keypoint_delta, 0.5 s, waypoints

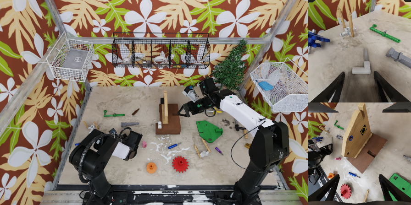R 168 687 516, -57 78 25, 74 36 57, 91. L -220 851 426, -60 52 60, 71 0 70, 62. Camera 874, 0 77 64, 100 0 0

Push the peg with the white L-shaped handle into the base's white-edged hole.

R500500499500501501500499502 L493507510509504504501505499
